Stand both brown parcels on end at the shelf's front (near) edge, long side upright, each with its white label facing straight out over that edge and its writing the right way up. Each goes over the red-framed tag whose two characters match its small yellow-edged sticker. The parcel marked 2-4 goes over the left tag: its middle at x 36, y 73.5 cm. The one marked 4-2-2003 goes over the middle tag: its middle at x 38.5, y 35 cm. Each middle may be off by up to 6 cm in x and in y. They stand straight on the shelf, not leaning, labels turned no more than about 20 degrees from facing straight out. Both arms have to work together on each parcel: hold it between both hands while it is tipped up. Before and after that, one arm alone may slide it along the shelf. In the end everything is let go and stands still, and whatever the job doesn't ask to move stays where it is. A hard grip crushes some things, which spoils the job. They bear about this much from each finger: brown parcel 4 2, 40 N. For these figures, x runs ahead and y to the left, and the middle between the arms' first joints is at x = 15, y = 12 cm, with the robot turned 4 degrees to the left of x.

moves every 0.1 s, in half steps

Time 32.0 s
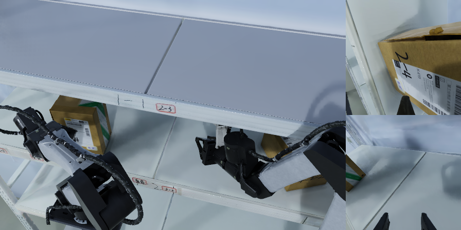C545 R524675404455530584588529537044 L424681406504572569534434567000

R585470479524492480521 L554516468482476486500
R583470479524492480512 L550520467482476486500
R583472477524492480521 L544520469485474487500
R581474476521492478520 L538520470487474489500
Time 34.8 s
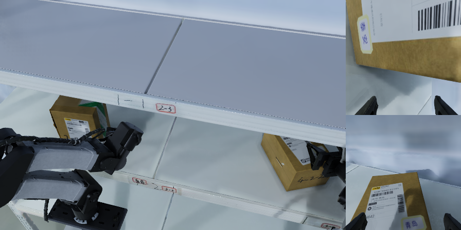C545 R609668395479517596597511519092 L453690415480554582515419557069

R511498495498496507500 L485498506507490504500
R510498498498496507500 L484498504507490504500
R503500497498496507500 L484498502505490505500
R497504495498494507500 L484498500503492505500
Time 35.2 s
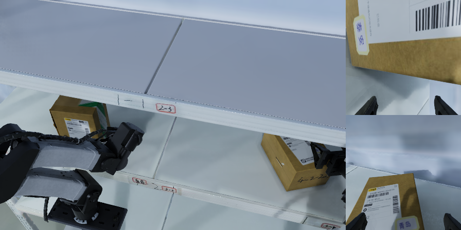C545 R611668395479516596597512519092 L453690416478552583514418555069

R494504493498494507500 L485500498501492504500
R494504493497496505500 L485500498501494504500
R494502493497496505500 L485500498501494504500
R495502495 L487500497501494504500
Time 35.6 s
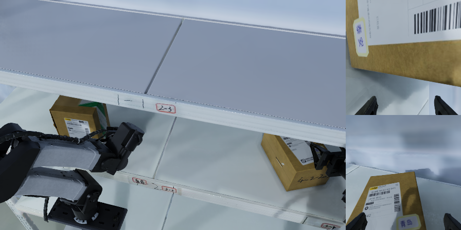C545 R610669395478517596597514520092 L453689416477551583514417554069

R497500495 L489504497
R498496499 L493504496
R500496500 L495504497
L498502499
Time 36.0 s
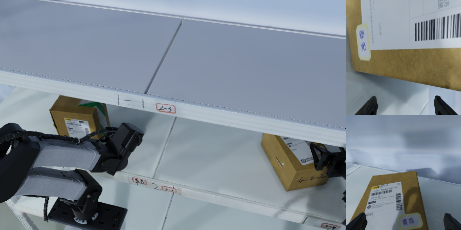C545 R610668394477517596597515521092 L452689416475550583514417554069

hold
hold
hold
L495500512502494501500
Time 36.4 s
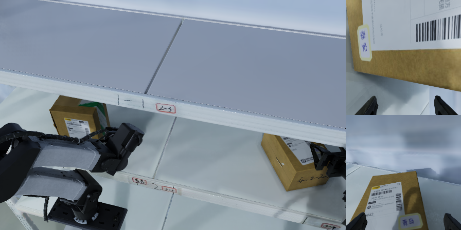C545 R610668394477517596597515521092 L451689416475550583514417554069

L488500526505486503500
L482498535509480504500
L482488544515476502500
L482476544519476502500
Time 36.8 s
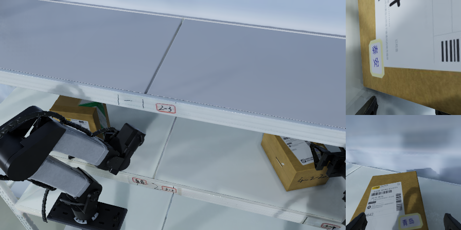C545 R610668394477517596597515521092 L447694418463550578515420558069

L480466542523478501500
L461466534520478505500
L445472528515478511500
L425478523510478516500
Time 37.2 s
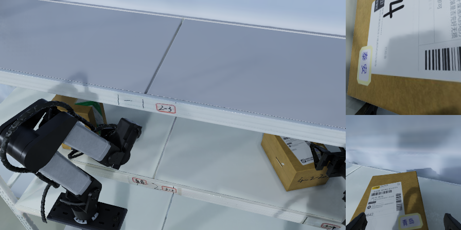C545 R610668394477517596597515521092 L440692422453544576510417554069

L413484515505480521500
L433486510502488518500
L438484517502492518500
L438484526502494516500
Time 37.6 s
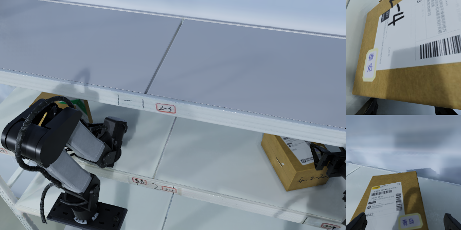C545 R610668394477517596597515521092 L427692422440539569512418556069

L449486525501496512500
L448484529502498510500
L443482537506502507500
L450486533506502507500
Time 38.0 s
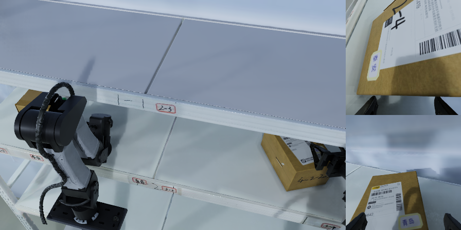C545 R610668394477517596597515521092 L415692423432538563511421560069

L451484535508506506500
L450480541510508506500
L446478538511506503500
L456476540511510503500
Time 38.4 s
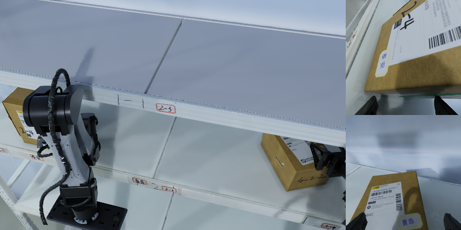C545 R610668394477517596597515521092 L405694424429538559510422562069

L482470544513514501500
L496472540513516501500
L523474527508518498500
L543476514505518497500
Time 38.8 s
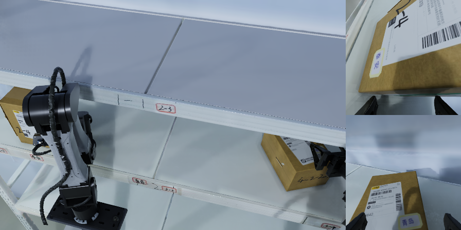C545 R610668394477517596597515521092 L404692426431537562512421561069

L569480512503524495500
L589494509498528492500
L571508503494520491500
L570512499492518492480
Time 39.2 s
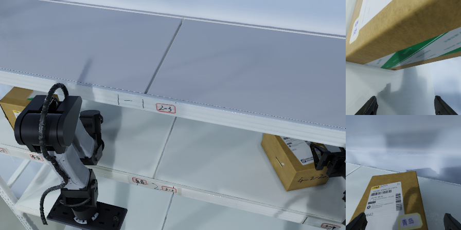C545 R610668394477517596597515521092 L416690428442539571518421558065

L574512498494520491480
L582508500496524491489
L584504500498524490480
L584504498498526490480
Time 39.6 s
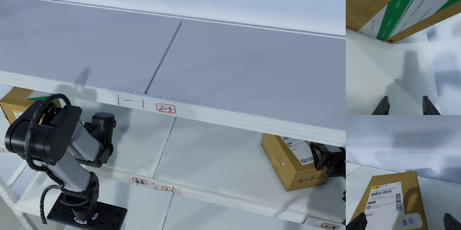C545 R610668394477517596597515521092 L430692427454543577524422558036

L586502499498526490489
L586498499498526490479
L590496498499526488479
L591490502501526487488
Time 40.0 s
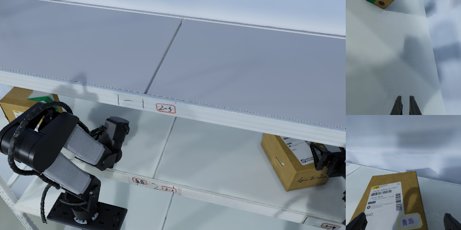C545 R610668394477517596597515521092 L444694425469548582531423556011

L593486502501526487489
L593484500501526487490
L594482497503524487500
L594482495503522487500
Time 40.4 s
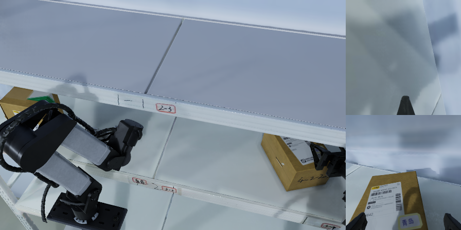C545 R610668394477517596597515521092 L458693424484550585536423552000

L595482493503522487500
L593484492501520487500
L592484488501520487500
L594484487501518487500
